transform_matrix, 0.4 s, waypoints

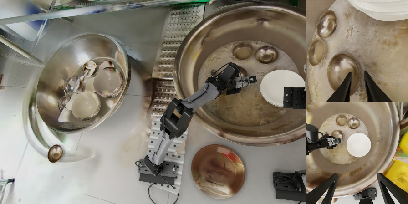R 279 -254 309, 47 -1 -88, -1 -100 0, 92. L 449 -83 33, 38 -46 -80, -93 -16 -34, 30. Camera 0 8 1059, 30 31 -90, 10 -95 -30
right matrix: 0.883 -0.009 0.469 0.279 -0.008 -1.000 -0.006 -0.254 0.469 0.001 -0.883 0.309; gripper: 0.092
left matrix: -0.028 -0.925 0.379 0.449 -0.873 -0.162 -0.460 -0.083 0.487 -0.343 -0.803 0.033; gripper: 0.030

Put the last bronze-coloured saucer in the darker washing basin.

right matrix: 0.883 -0.010 0.469 0.279 -0.008 -1.000 -0.006 -0.254 0.469 0.001 -0.883 0.309
left matrix: 0.034 -0.914 0.404 0.450 -0.862 -0.232 -0.451 -0.055 0.506 -0.333 -0.795 0.138; gripper: 0.031
